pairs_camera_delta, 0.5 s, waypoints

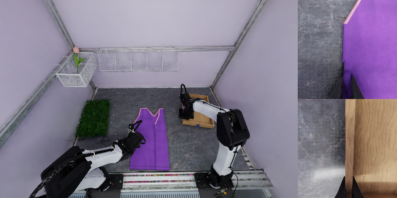R 264 143 872, 3 48 88, 99 13 -10, 8. L -106 268 785, 0 -3 100, 100 -2 0, 12. Camera 790, 0 -64 -77

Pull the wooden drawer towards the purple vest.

R: position x=-47 y=+33 z=-45 rotation rx=+1.8 ry=+1.4 rz=+0.2 grip=-8 | L: position x=-4 y=+7 z=+1 rotation rx=-1.5 ry=-0.8 rz=+0.6 grip=-12
